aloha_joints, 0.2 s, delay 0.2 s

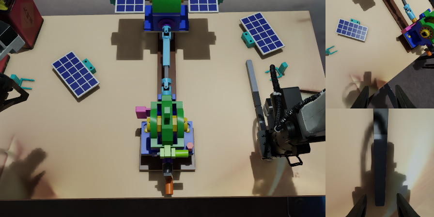R joints 7 122 35 6 3 1, 266 -289 35, 15 -3 -99, 8 -100 5, 43. L joints 8 82 63 -56 24 37, 301 280 308, 29 -38 -88, -57 -81 16, 39. Camera 12 -7 856, 41 0 -91, -1 -100 -1
[0.131, 1.432, 1.096, -0.970, 0.425, 0.648, 0.42, 0.116, 2.126, 0.607, 0.097, 0.050, 0.024, 0.46]

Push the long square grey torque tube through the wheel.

[0.131, 1.432, 1.096, -0.970, 0.425, 0.648, 0.42, 0.116, 2.211, 0.620, 0.191, 0.059, 0.040, 0.46]
